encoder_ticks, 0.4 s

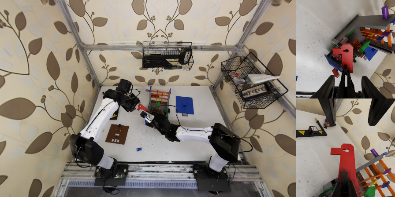R joints 59 100 55 26 23 -28, 318 84 184, 80 53 -29, 59 -59 55, 7. L joints -19 86 88 -62 13 -65, 336 153 251, 38 -38 -84, 58 -61 54, 43. Camera -127 70 889, 63 1 -78, 1 -100 -1
2717,3185,2672,2348,2315,1733,7,1830,3029,3051,1345,2201,1304,43

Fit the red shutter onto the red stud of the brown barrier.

2732,3198,2688,2413,2320,1724,0,1829,3029,3051,1346,2194,1304,44
